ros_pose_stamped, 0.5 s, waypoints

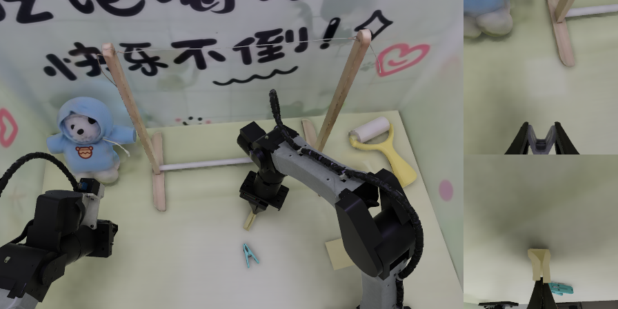R 272 -87 33, -27 20 -94, -51 -86 -4, 1. L 226 242 124, 43 -17 -89, -15 -98 11, 27. Camera 32 -18 852, 43 -2 -90, -7 -100 -1
right_pose: {position: {x: 0.2718, y: -0.0865, z: 0.0332}, orientation: {x: -0.951, y: 0.256, z: 0.161, w: 0.064}}
right_gripper: {position: 0.0014}
left_pose: {position: {x: 0.2263, y: 0.2418, z: 0.1245}, orientation: {x: 0.969, y: -0.062, z: 0.228, w: 0.073}}
left_gripper: {position: 0.0273}

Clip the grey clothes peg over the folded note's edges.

right_pose: {position: {x: 0.2719, y: -0.0865, z: 0.0332}, orientation: {x: -0.951, y: 0.255, z: 0.161, w: 0.064}}
right_gripper: {position: 0.0000}
left_pose: {position: {x: 0.2291, y: 0.1827, z: 0.1349}, orientation: {x: 0.942, y: -0.068, z: 0.318, w: 0.089}}
left_gripper: {position: 0.0244}
